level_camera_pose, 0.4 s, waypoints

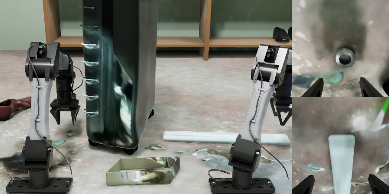R 532 557 1359, -1 100 -1, -9 -1 -100, 92. L -327 597 1408, 0 100 3, 100 0 -10, 61. Camera 663, 0 33 94, 100 0 0
R633639590499600499491499400092 L418649602500600503600500490061

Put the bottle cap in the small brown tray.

R633639590499600500491500400092 L419648605500600504600500494062
